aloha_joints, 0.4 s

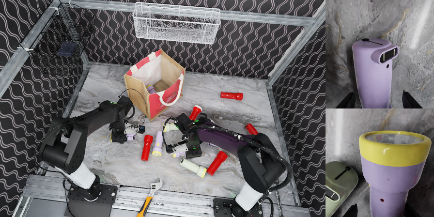R joints 44 104 65 -52 1 -62, 222 -96 32, -1 -2 -100, 96 27 -2, 57. L joints -16 95 55 -51 0 65, 256 235 37, -2 1 -100, -99 -16 2, 57. Camera -85 20 884, 53 4 -85, 11 -99 2
[-0.272, 1.656, 0.967, -0.899, 0.001, 1.140, 0.62, 0.760, 1.809, 1.131, -0.916, 0.015, -1.080, 0.61]

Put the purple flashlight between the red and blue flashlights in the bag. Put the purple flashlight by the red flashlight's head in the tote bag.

[-0.274, 1.700, 0.946, -0.818, 0.001, 1.134, 0.62, 0.752, 1.839, 1.128, -0.858, 0.015, -1.080, 0.19]
